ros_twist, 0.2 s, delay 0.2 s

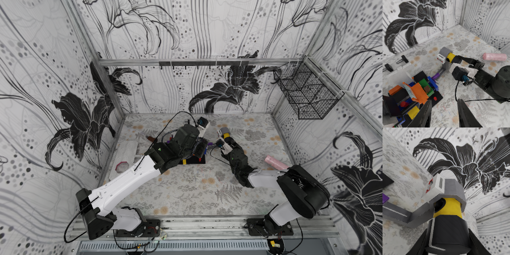R 382 -151 154, 98 4 -19, 16 -69 70, 47. L 277 6 325, 65 -54 -54, -64 -77 1, 32. Camera -129 58 895, 64 0 -77, -1 -100 -1

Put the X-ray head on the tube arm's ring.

right_twist: {linear: {x: -0.001, y: -0.003, z: 0.002}, angular: {x: 0.02, y: -0.01, z: -0.02}}
right_gripper: {position: 0.063}
left_twist: {linear: {x: 0.000, y: 0.000, z: 0.000}, angular: {x: 0.00, y: 0.00, z: 0.00}}
left_gripper: {position: 0.033}
